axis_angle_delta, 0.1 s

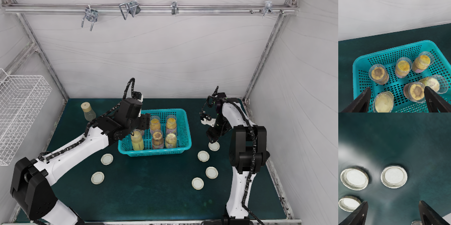R 397 -304 86, -1 -1 -100, 64 -77 0, 71. L 403 59 253, 77 -20 -60, -23 -97 3, 72. Camera -127 -50 895, 65 -2 -76, -1 -100 1

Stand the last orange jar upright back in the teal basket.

right position: 0.0 0.0 0.0; gripper: 7.2
left position: -1.1 0.6 -0.6; rotation: 0.93 0.37 -0.04 2.6; gripper: 7.2
